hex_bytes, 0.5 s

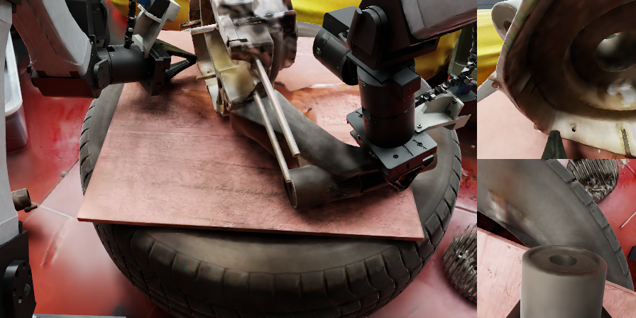R 218 453 401, 31 94 9, 35 -2 -94, 49. L -71 443 631, 82 26 51, 53 -3 -85, 0. Camera 694, 2 74 68, 100 -2 0

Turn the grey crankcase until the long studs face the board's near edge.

68183778178C7CF87D8A07E77B28127B97E1807FFF
